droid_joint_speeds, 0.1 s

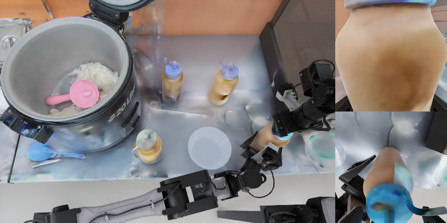R joints -2 93 52 -48 2 -13, 259 -320 218, 1 -2 -100, 18 -98 2, 75. L joints -77 189 129 64 -40 3, 250 -308 99, 79 -61 4, -62 -79 -1, 91. Camera 36 70 885, 40 -3 -92, -3 -100 2

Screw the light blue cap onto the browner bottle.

[0.32, 0.09, 0.44, -0.29, 0.07, 0.27, 0.17, -0.01, -0.09, -0.13, 0.05, 0.01, -0.01, 0.00]
